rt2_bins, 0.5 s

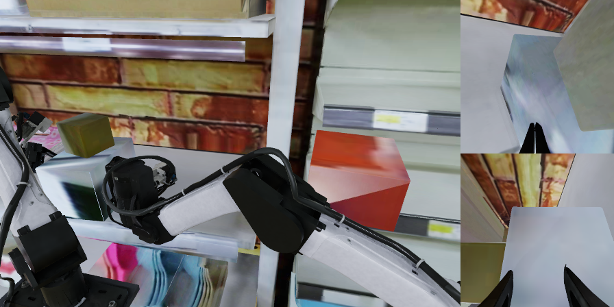R 269 357 58, 76 65 1, 4 -2 -100, 51. L 264 511 58, 68 -59 -43, -41 -80 45, 0. Camera -269 -45 413, 87 21 -45, 23 -97 0

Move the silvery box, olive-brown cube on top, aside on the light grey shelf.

0 130 126 111 126 128 126 115 125 123 109 123 132 128 255
